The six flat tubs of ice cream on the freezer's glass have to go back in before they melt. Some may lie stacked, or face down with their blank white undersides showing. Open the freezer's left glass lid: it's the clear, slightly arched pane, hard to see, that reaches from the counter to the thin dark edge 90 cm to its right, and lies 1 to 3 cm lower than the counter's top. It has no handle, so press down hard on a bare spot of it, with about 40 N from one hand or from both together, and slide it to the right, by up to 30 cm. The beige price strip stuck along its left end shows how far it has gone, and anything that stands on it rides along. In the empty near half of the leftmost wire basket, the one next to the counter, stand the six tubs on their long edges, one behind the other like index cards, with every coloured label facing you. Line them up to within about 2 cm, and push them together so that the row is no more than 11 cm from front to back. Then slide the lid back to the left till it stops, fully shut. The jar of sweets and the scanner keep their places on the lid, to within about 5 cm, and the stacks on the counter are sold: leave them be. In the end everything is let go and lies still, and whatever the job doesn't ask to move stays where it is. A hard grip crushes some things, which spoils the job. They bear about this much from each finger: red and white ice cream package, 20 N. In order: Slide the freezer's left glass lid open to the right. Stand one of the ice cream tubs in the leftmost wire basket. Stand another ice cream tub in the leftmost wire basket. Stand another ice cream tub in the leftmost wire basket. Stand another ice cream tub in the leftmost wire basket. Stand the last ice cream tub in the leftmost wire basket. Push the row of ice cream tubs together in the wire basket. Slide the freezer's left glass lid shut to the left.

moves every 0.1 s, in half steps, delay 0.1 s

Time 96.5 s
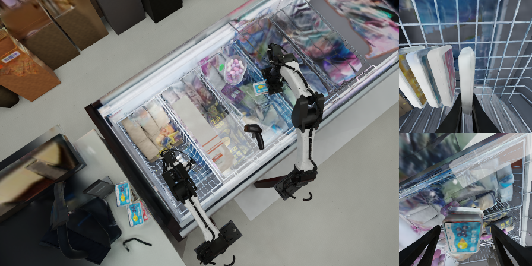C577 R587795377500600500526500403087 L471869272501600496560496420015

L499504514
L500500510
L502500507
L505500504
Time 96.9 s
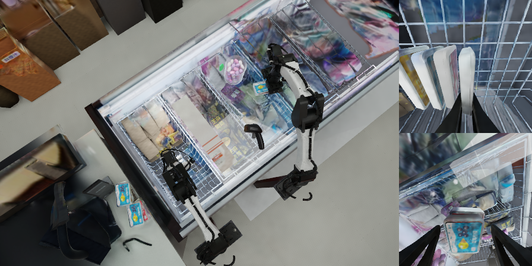C577 R587795377500600500526500403087 L470870274500600498561499420015

L504500501
L504500501
hold
hold
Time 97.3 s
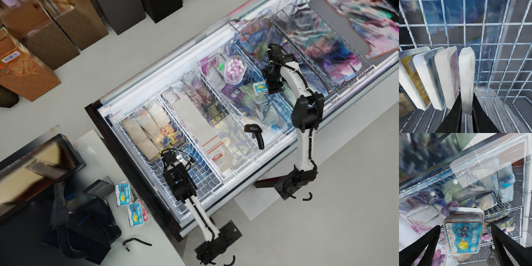C577 R587795377500600500526500403087 L470870274500600498560499420015

R498496499 L503500500500500500514
R498494499 L503498500500500500508
R498494499500500500478 L501500498
R500494500500500500478
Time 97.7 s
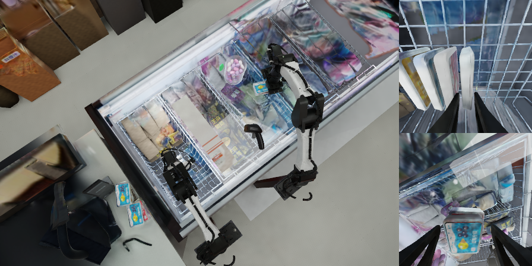C577 R587795377500600500526500403077 L471870274500600498560499420023

R500494500500500500489 L480500484500494500500
R500494500 L460500470500486500500
R500494500500500500491 L441500455500480500500
R500494500500500500491 L427500444498474499500
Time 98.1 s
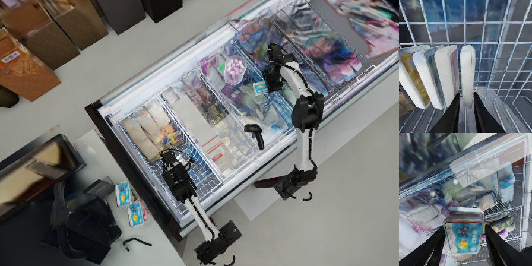C577 R587795377500600500526500403062 L467870272500600498563499423023

R500494500500500500495 L443468462500480500500
R500494500 L467436484500490500500
R502474494504500501500 L493388502
R503454490509500502500 L503340515
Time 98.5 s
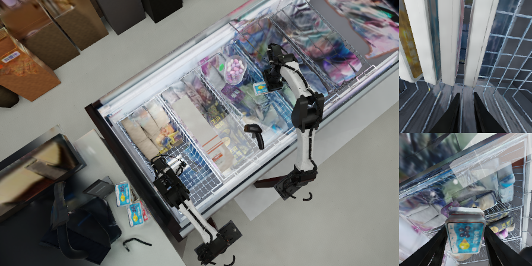C577 R587795377500600500526500403060 L461867265501600497570497429023

R488428467515488510500 L515310522
R472400452523476516500 L533306516
R433392436527452530500 L555318498497496495540
R394400431530428542500 L568330483493490489540
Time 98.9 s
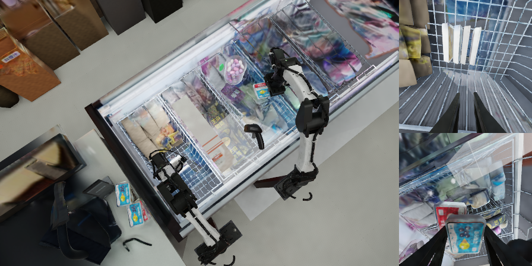C577 R587787367497600501531502405060 L463839271498600502569503428043

R367422417528410548500 L571336475491474480528
R359438408523402552500 L575334473490460471509
R361444404522400553500 L580332474490442461505
R361440404525400556500 L580326480491428454500
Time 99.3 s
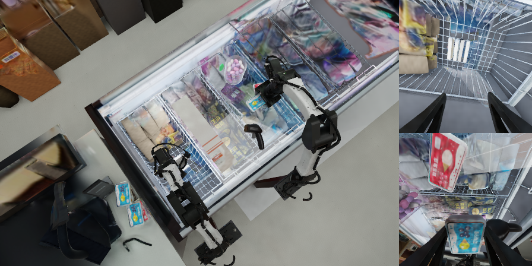C577 R568779349475597499566516427060 L472816271507600501579495439071

R361446399527400560500 L582318487492420450500
R357454393528398561500 L585314486491414447500
R357470391528398564500 L594314485491410444500
R359480392530400568500 L600318488491408441500
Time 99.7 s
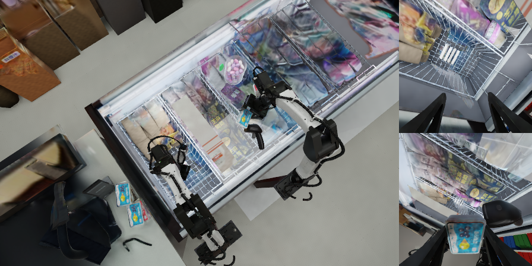C577 R549776330457589485587536466060 L482792273526596507593476473071

R359486392528402571500 L616334506490402438500
R357484393530402575500 L629350524492400437500
R363482403529408572500 L645380547492402437500
R374492407525414568500 L649404560495404439500
